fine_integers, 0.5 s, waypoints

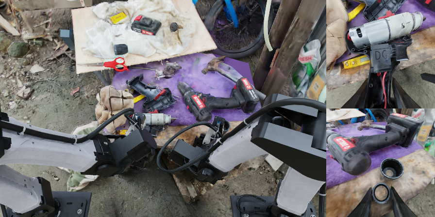R 240 -160 12, 81 -31 -50, -34 -94 2, 34. L 197 83 23, 60 -17 -78, -29 -96 -2, 43. Camera -117 -5 703, 56 1 -83, 2 -100 0
23973,-16039,1198,25282,-4273,14549,3385,19711,8289,2317,28626,-4288,9973,4295

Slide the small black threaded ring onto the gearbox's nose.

22988,-15443,3221,26733,-1207,12862,0,19899,8384,2413,28713,-4202,10065,0
